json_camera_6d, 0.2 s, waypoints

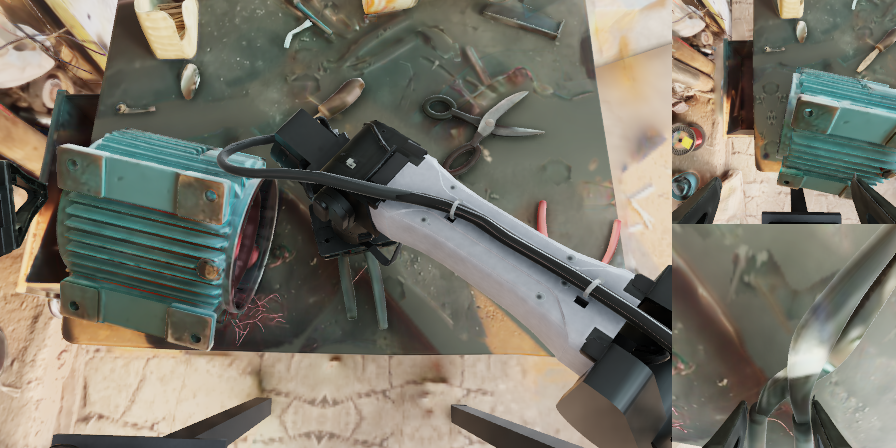R 21 20 635, -2 25 97, 97 -23 8, 44. L -291 -26 382, 2 -20 98, 100 3 -2, 92. Camera 658, -2 -28 -96
{"right": {"position": [0.021, 0.020, 0.635], "rotation": [-0.241, -0.940, 0.242, 0.970, -0.230, 0.076], "gripper": 0.044}, "left": {"position": [-0.291, -0.026, 0.382], "rotation": [0.024, -0.980, -0.197, 0.999, 0.028, -0.016], "gripper": 0.092}}

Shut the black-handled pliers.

{"right": {"position": [0.030, 0.033, 0.660], "rotation": [-0.229, -0.927, 0.298, 0.973, -0.228, 0.038], "gripper": 0.000}, "left": {"position": [-0.291, -0.026, 0.382], "rotation": [0.024, -0.980, -0.198, 0.999, 0.028, -0.016], "gripper": 0.092}}
